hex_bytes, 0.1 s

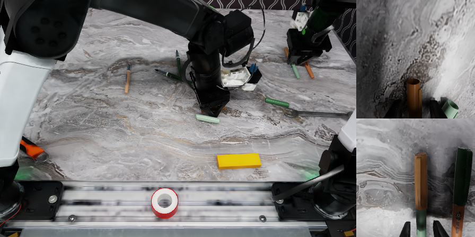R 349 464 609, -1 97 24, 100 0 1, 25. L 96 474 427, 21 98 4, 22 0 -98, 31. Camera 489, 2 77 64, 100 -3 0

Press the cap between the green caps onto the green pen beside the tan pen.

8078017F9800800800B6D7FB7FE829800800800AFB
